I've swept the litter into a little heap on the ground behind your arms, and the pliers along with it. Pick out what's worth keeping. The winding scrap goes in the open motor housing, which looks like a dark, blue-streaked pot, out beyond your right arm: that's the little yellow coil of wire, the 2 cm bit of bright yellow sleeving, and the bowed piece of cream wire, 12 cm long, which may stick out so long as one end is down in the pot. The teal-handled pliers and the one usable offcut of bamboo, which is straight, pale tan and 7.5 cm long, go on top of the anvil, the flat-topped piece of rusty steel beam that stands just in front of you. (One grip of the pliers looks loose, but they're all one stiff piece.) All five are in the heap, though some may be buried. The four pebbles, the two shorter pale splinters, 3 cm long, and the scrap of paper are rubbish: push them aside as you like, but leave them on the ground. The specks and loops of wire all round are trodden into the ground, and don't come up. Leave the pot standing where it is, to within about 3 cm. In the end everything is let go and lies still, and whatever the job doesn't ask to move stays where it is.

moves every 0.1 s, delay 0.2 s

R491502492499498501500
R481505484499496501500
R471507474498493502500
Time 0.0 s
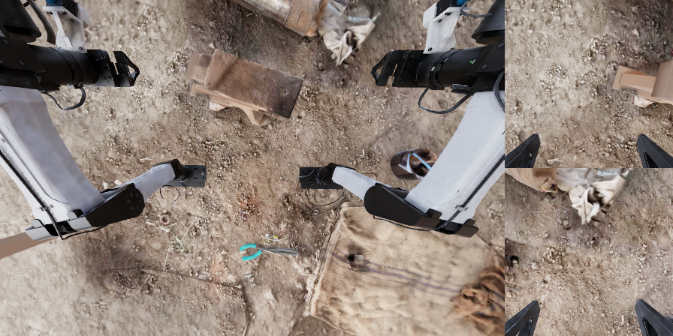C592 R592603308504585553600497497095 L418607306503589546600496501095

R466506468499492502500
R467506466499492503500
R467509465498492503500
R467511465497492504500
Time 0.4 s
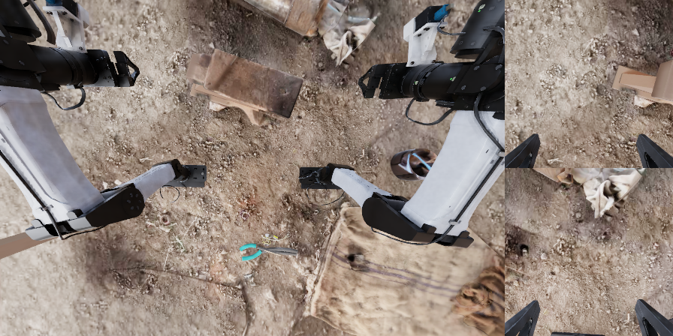C592 R581604300497585553600499508095 L418607306503589546600496501095

R467511465497492504500
R467511465496492505500
R468512465495492506500
R469512465495493506500
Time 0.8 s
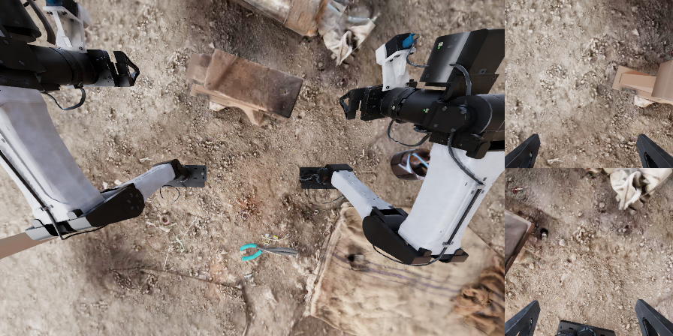C592 R570607290488585552598502520095 L418607306503589546600496501095

R470513465493493506500
R470513464492493506500
R471513465491493505500
R472515465489493505490
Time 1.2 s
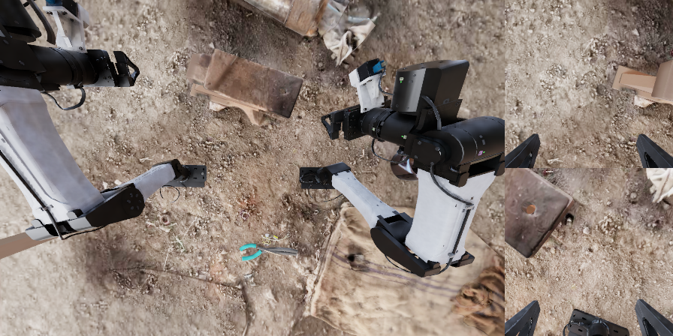C592 R558610280476585546594509533095 L418607306503589546600496501095

R473515465489494504490
R474515466489495503495
R475516465489495501490
R477517467489496500490
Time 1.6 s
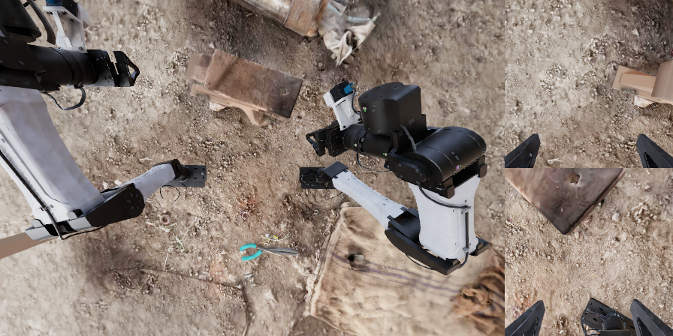C592 R546614269466588534588517545085 L418607306503589546600496501095

R479517469489496499495
R483519468490496497490
R486520467491496496490
R488522465492496495494
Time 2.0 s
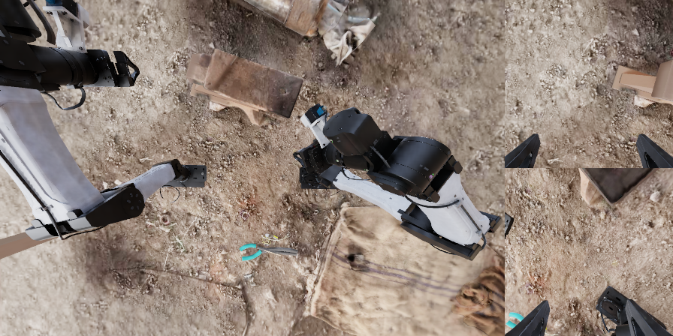C592 R538619257463590520582522553071 L418607306503589546600496501095

R491520465493496495489
R493518464494496496490
R494516464494497496495
R495516463495497496490
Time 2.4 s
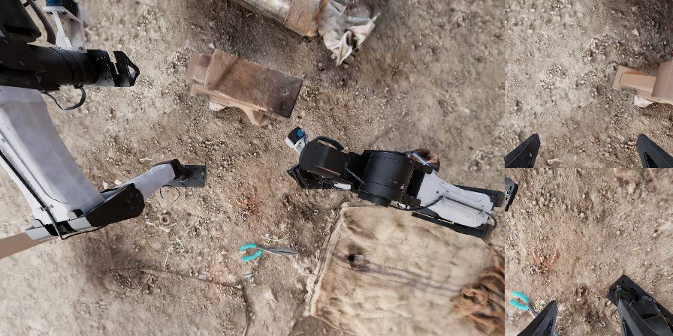C592 R534625246465593509577523559058 L418607306503589546600496501095

R495515462496497496490
R495515462496497495495
R495514463497497495489
R495513463498497495489
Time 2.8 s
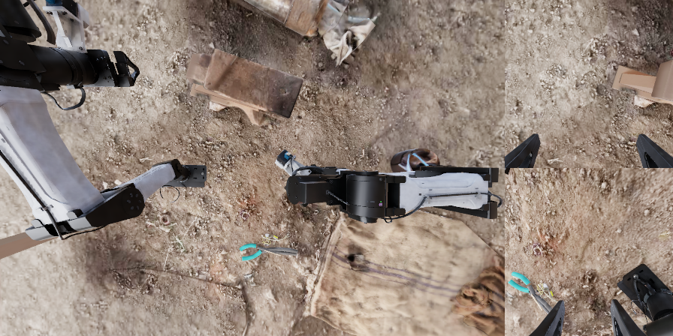C592 R531630229469595498570524567047 L418607306503589546600496501095

R495513463499496495495
R495513463500496496490
R495513463501496496490
R495513463501496497495
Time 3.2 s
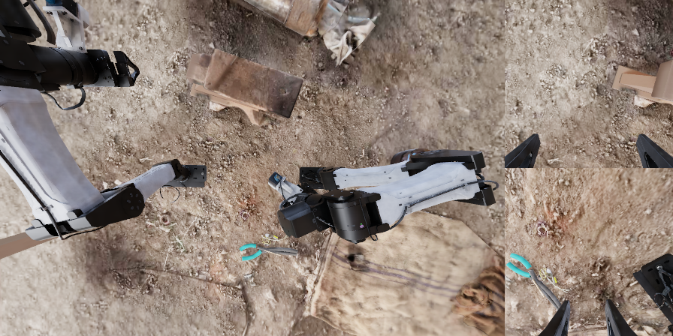C592 R529634215475597492564522573032 L418607306503589546600496501095

R494512463502496497490
R492510463502496498490
R491507462502495499494
R490505461502495500500
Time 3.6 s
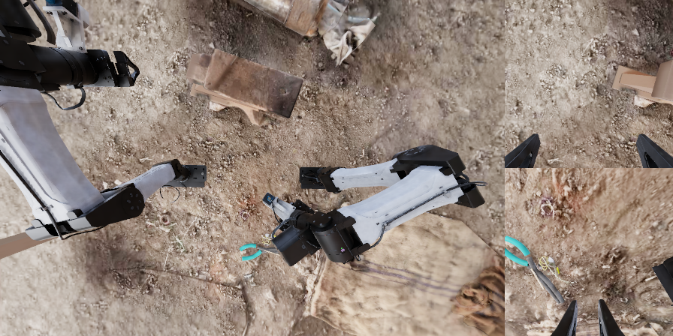C592 R528640201482598491558518579017 L418607306503589546600496501095

R491505460502494500500
R491506460503494500500
R491507460503494500500
R492508461503494501500
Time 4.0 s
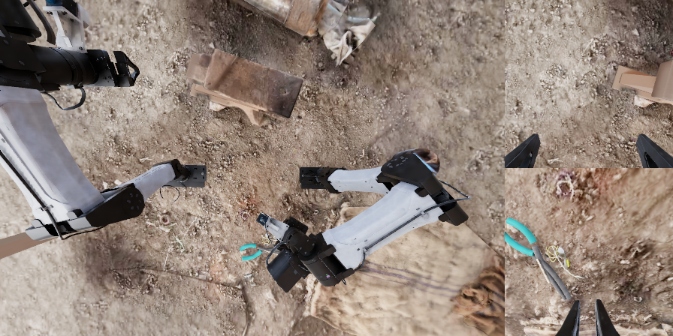C592 R526643188484598490552517584017 L418607306503589546600496501095

R492508461504493501500
R492508461504493501500
R492508461504493500500
R493508462505493500500
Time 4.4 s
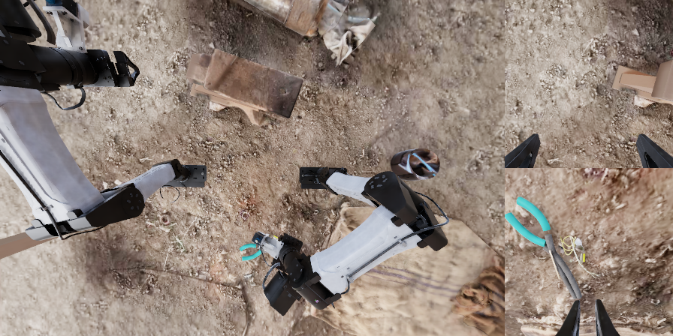C592 R524647172487599490543515589017 L418607306503589546600496501095

R494510463505493500500
R495512464505494500500
R496513470505495500500
R498510480505497500500
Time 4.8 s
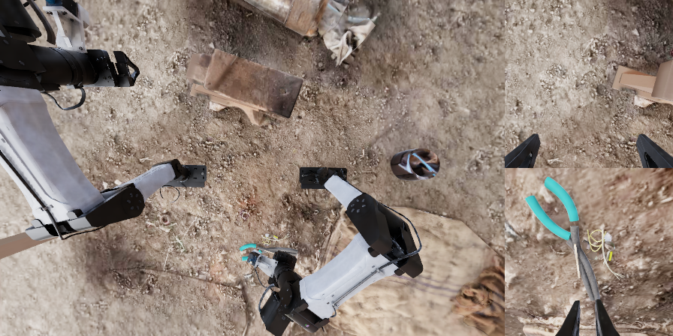C592 R521649159488599490536514592017 L418607306503589546600496501095

R499513492505499501500
R500516499504500501500
R500519502504500501500
R501522503504500500500
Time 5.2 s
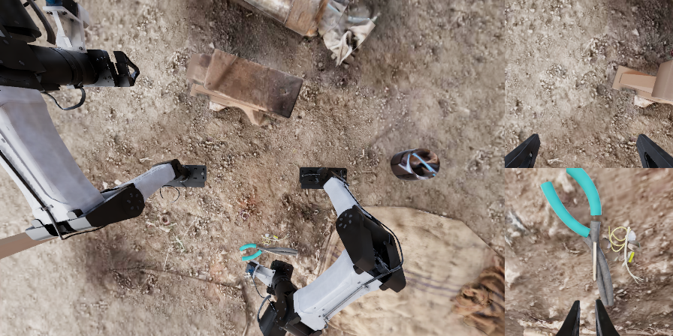C592 R520653150488599491532513594017 L418607306503589546600496501094

R501522504505500500500
R501519503505500500500
R501517503504500500500
R502516504504500500500
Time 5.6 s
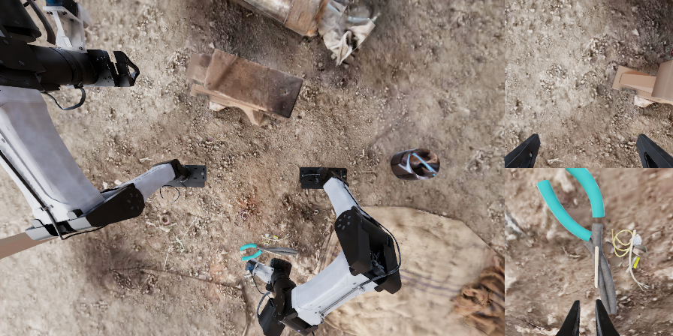C592 R520658149488599490532513594017 L418607306503589546600496501094

R503516505505500500500
R503515505505500500500
R503513505505500500500
R503511507505500499500
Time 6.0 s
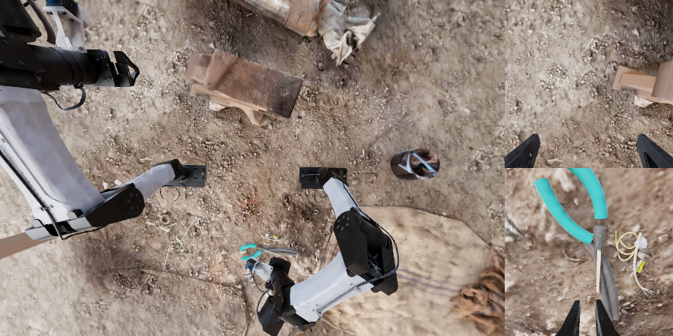C592 R520660149488599490532514594017 L418607306503589546600496501094

R503509507505500499500
R503508508505500499500
R503508508505500499500
R503508508505500499500
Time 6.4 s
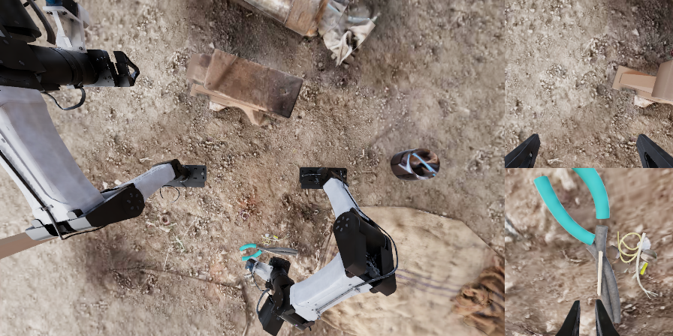C592 R520661148488599490532514594017 L418607306503589546600496501094

R503508507505500499500
R503505506504500500500
R503502505
R502500503
R501499502
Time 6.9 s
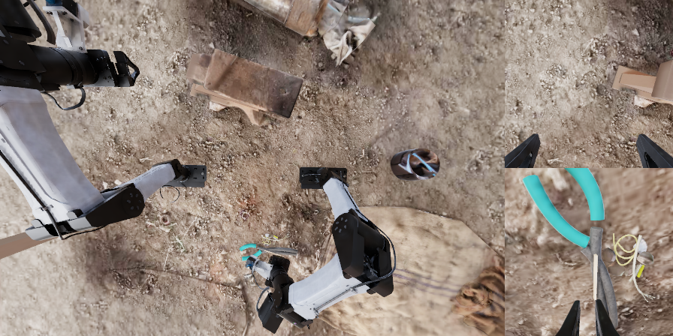C592 R520663150488599493532510594017 L418607306503589546600496501094

R500498501
hold
R500498500
R500498499
R500498499
R500498499
R500498499
R500498499
R500498499
R499505499502500498500
R498512498504500497500
R498518498505500496500
R498521498505500496500
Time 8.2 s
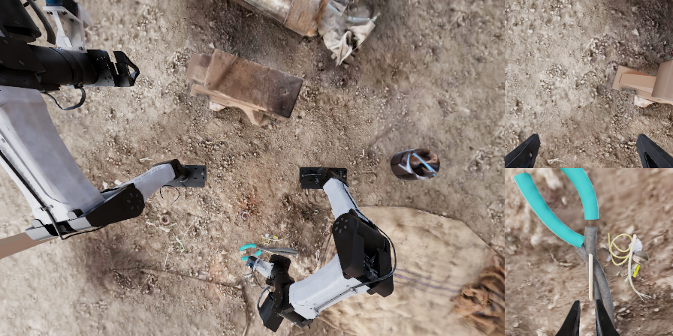C592 R521664151488599495532508594017 L418607306503589546600496501094

R499518499504500496500
R498514498503500497500
R497512497502500498500
R498512497502500498500
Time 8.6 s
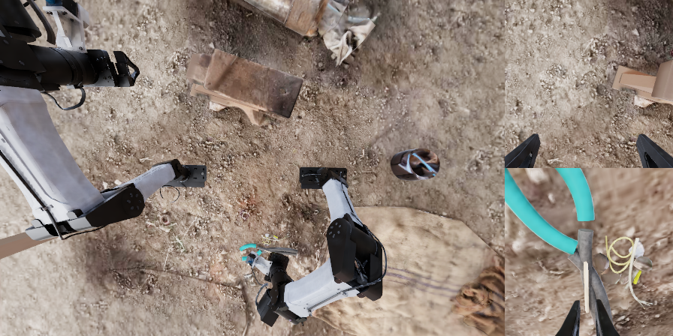C592 R521669151492600500532502595017 L418607306503589546600496501094

R498510497
R498510497502500498500
R497510496
R498510497
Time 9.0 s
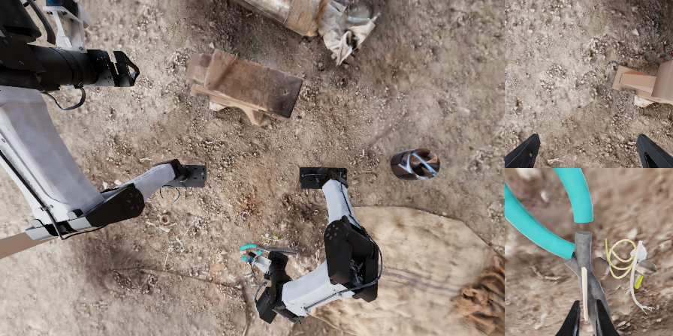C592 R521672151493600502532500595017 L418607306503589546600496501094

R498509498502500498500
R498508498
R498507497
R499505498
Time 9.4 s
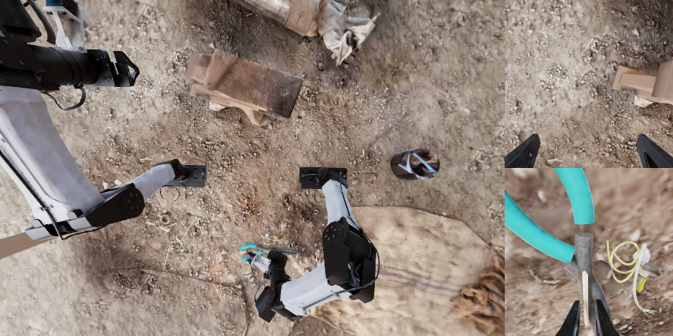C592 R521673151494600503532499595017 L418607306503589546600496501094

R498504498
R498504498
R498504498
R499504499
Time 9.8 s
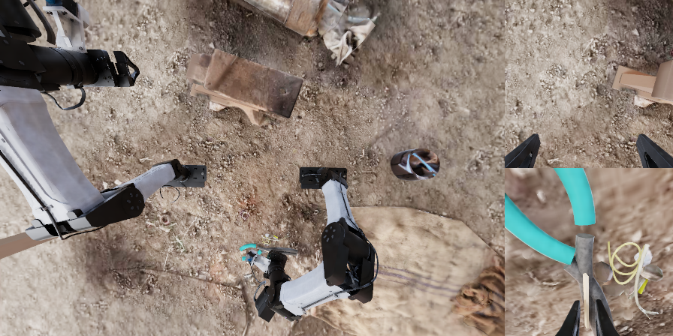C592 R520674151494600504532498595017 L418607306503589546600496501094

R500503500
hold
hold
hold
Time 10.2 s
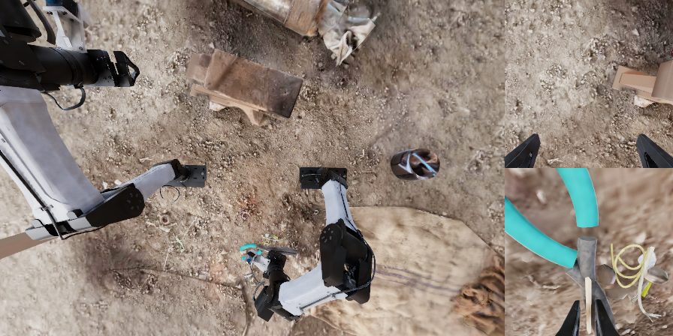C592 R520675150495600505532497595017 L418607306503589546600496501094

hold
hold
R500500500500500500484
R501500500500500500484
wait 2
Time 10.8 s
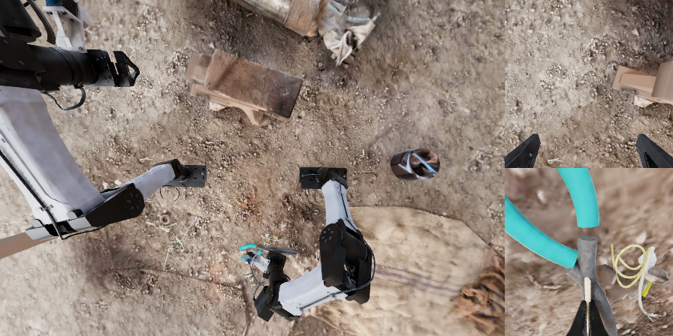C592 R520675150495600505532497595003 L418607306503589546600496501094

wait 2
R500495500
R500490501
R500476503
R500464505
R502457513
R504452520
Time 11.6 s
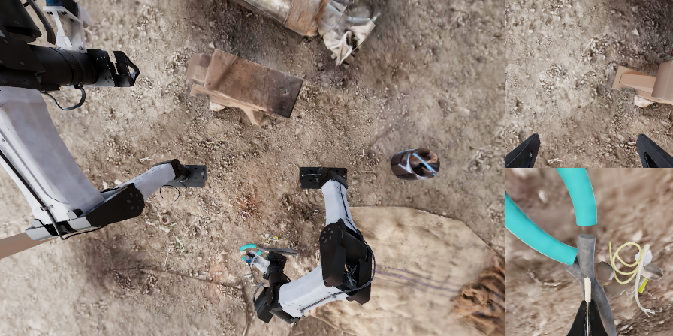C592 R520672150496600506532496595003 L418607306503589546600496501094

R503461519
R502474513
R503488507
R502493504
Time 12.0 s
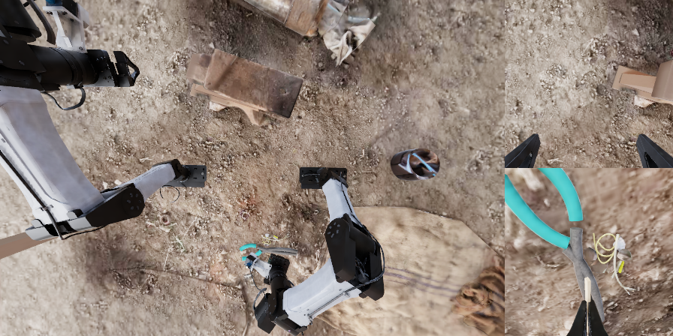C592 R521662154495600505533497594003 L418607306503589546600496501094

R502493503
R501493502
R501494502
R500496501
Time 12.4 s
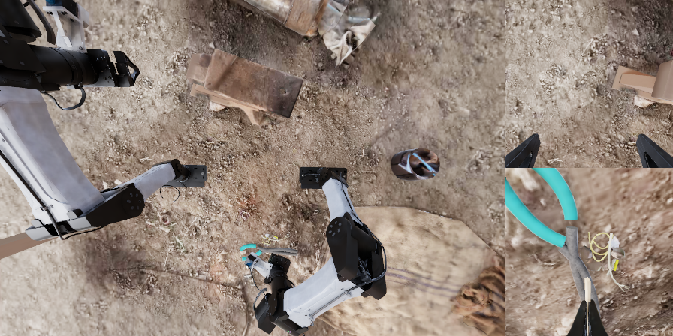C592 R521661155495600506532496595003 L418607306503589546600496501094

hold
hold
hold
hold
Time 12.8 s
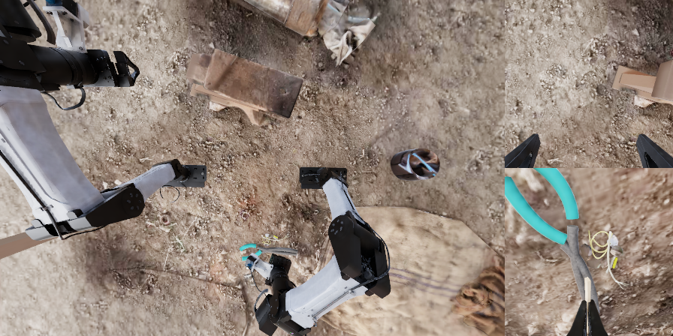C592 R521660155495600505532497595003 L418607306503589546600496501094

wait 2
R498495513
R496489527499500500498
R494482537498500501498
R492477538496500503498
R493477536496499503498
R495481536497498502498
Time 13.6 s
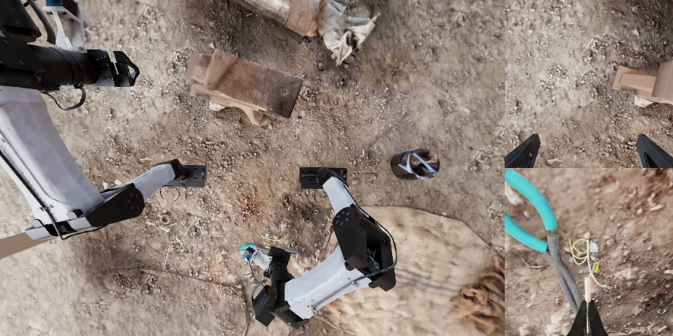C592 R519656166494600504534498594003 L418607306503589546600496501094

R495483537498497502498
R496484537498497501498
R496483537499497502498
R496482537499497502498
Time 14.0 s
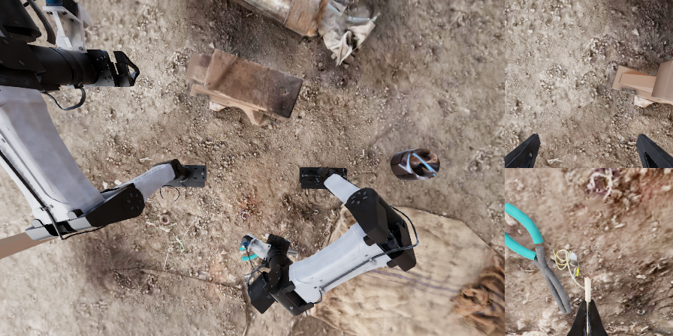C592 R517649179491600501535502594003 L418607306503589546600496501094

R497483537499497502498
R497483538500496501498
R496483538500496501498
R497484537500496501498
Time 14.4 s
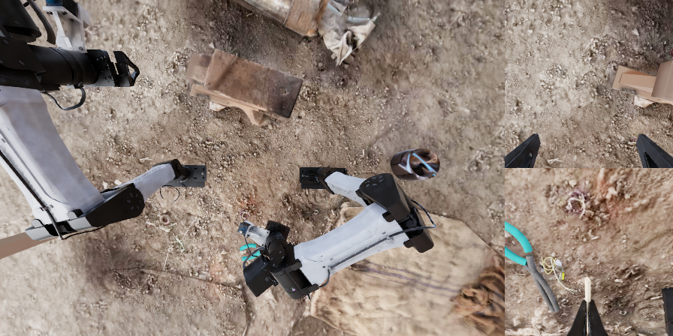C592 R515644191489599500536504593003 L418607306503589546600496501094

R497484537500496502498
R497483537500496502498
R497483536500496502498
R496483537500496502498
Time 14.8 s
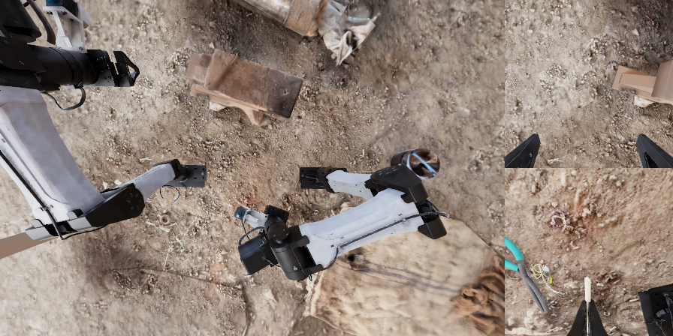C592 R513637206485599500536506593003 L418607306503589546600496501094

R494481536500495503498
R493478535500495504498
R492477534501495505498
R492477534501495506498
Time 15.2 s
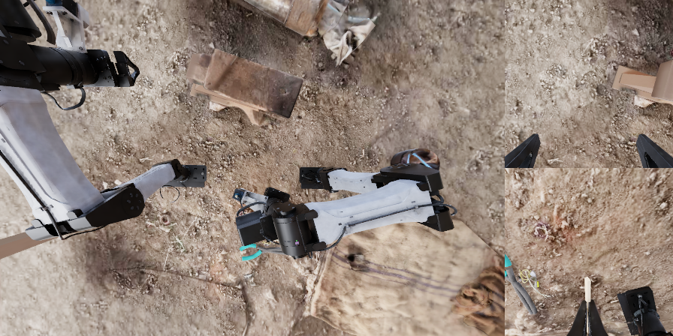C592 R512634218485599501537504593003 L418607306503589546600496501094

R492478534501495506498
R491478536502495507498
R490478536503495508498
R489478535503495508498
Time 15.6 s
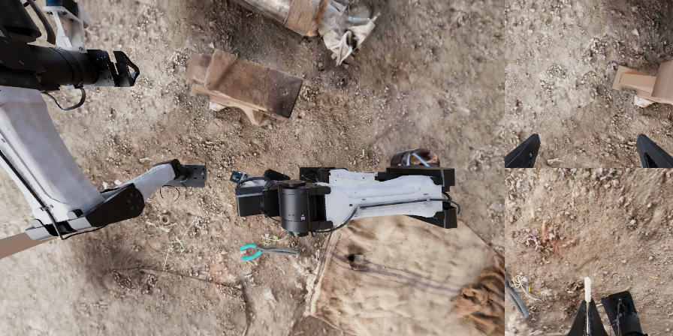C592 R510627233481598503537504593003 L418607306503589546600496501094

R489477536504495508498
R488477537504495508498
R488479537505495508498
R487482537505496507498
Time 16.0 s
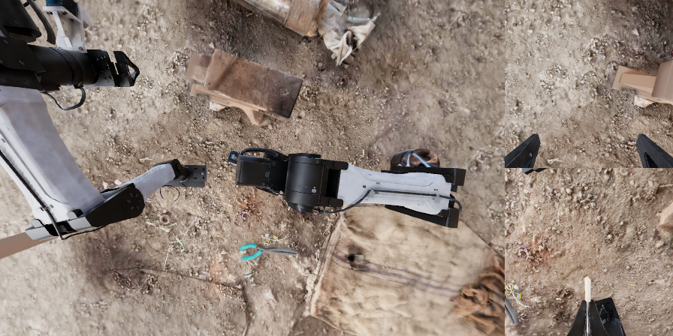C592 R509621246474596507537503593003 L418607306503589546600496501094

R485483538505496506498
R483484539505496505498
R483484540506496505498
R484485540506496504498
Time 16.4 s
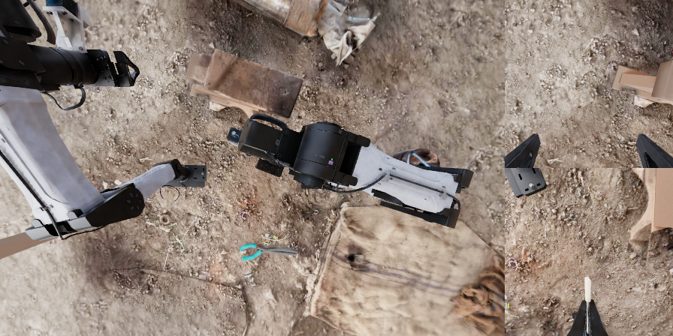C592 R508615260469594513537500593003 L418607306503589546600496501094

R484486540506496504498
R484490542506496503498
R484495543506497503498
R484498543505497502498
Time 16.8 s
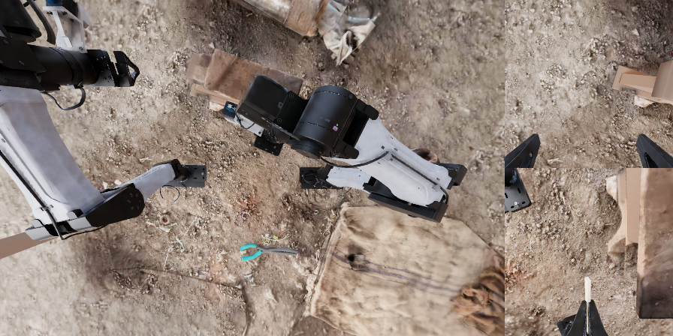C592 R506610273467592519537495593003 L418607306503589546600496501094

R482499545505497502498
R480498547505497502498
R480499547505497502498
R481506541502497500498
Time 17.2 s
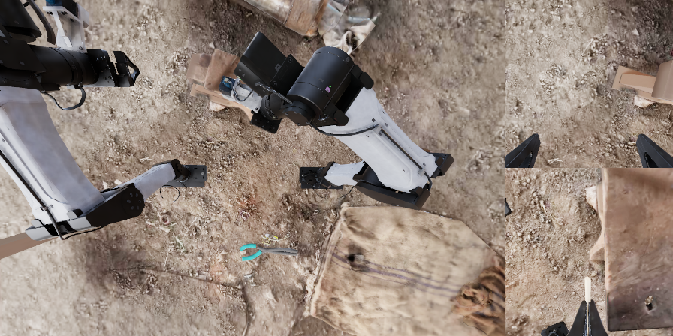C592 R505611285468592522538491592003 L418607306503589546600496501094

R482512533500497498498
R483514524498497497498
R485516515497497497498
R488515510497498498498
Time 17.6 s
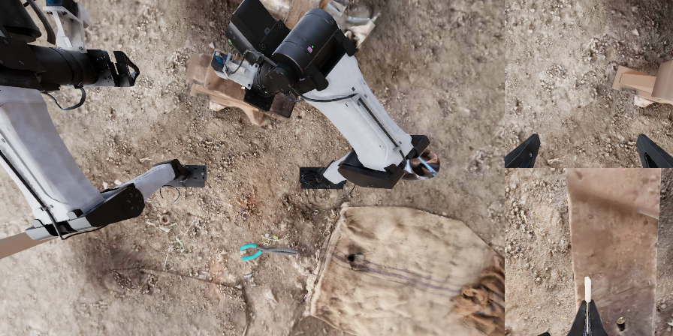C592 R501613298471593523537489592003 L418607306503589546600496501094

R489515506497498499498
R489513506498499499498
R489510505
R489510505
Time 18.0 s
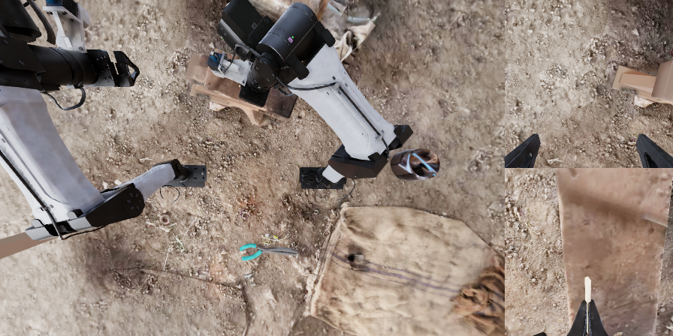C592 R500617300473594521535489593003 L418607306503589546600496501094

R488509506499499501498
R488511506499499501498
R488512506498499500498
R488513506
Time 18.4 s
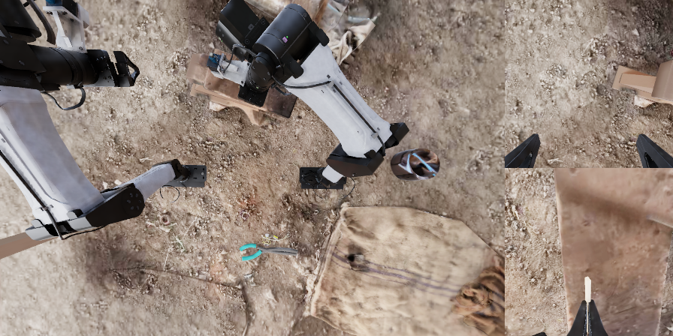C592 R499619301475595520535490593003 L418607306503589546600496501094

R489510505
R489507505
R490505504
R490505504
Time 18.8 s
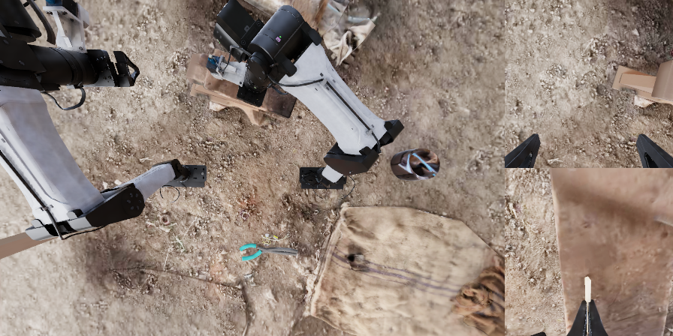C592 R499621301476595518534491593003 L418607306503589546600496501094

R490505504
R490505504
R491504504500500502514
R492502503500500502513
R493502503500500502510
R496499501
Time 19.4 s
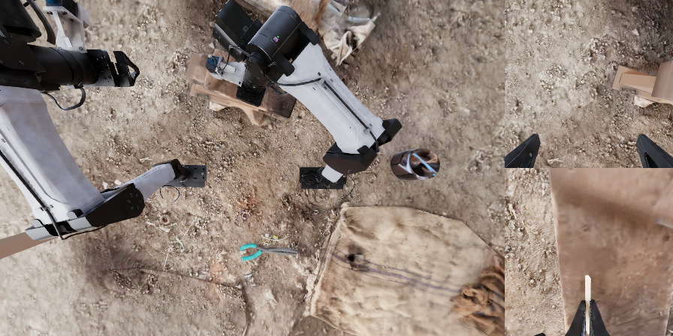C592 R497622302476595518534491594015 L418607306503589546600496501094

R499497500
R500497499
R501498499
R501498499
